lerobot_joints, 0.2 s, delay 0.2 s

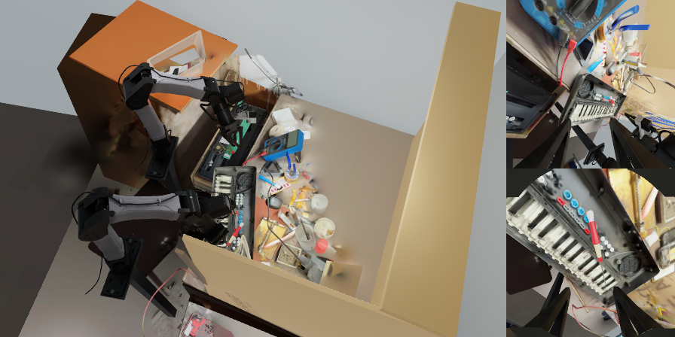R joints 25 93 68 -52 5 -32, 307 -97 190, 23 2 -97, 81 -56 18, 63. L joints 26 83 56 -46 42 -21, 310 259 224, 48 -51 -72, 46 -55 70, 56. Camera 504 -511 1355, -9 51 -86, 99 17 0
{"right_j1.pos": 24.9, "right_j2.pos": 92.6, "right_j3.pos": 67.5, "right_j4.pos": -51.7, "right_j5.pos": 5.0, "right_j6.pos": -32.0, "right_grip.pos": 69, "left_j1.pos": 25.7, "left_j2.pos": 83.5, "left_j3.pos": 56.2, "left_j4.pos": -45.9, "left_j5.pos": 42.4, "left_j6.pos": -21.4, "left_grip.pos": 61}

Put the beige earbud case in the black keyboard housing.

{"right_j1.pos": 15.5, "right_j2.pos": 68.2, "right_j3.pos": 57.4, "right_j4.pos": -64.8, "right_j5.pos": -2.4, "right_j6.pos": -16.3, "right_grip.pos": 96, "left_j1.pos": 26.3, "left_j2.pos": 107.1, "left_j3.pos": 85.0, "left_j4.pos": -57.7, "left_j5.pos": 15.1, "left_j6.pos": -41.2, "left_grip.pos": 72}
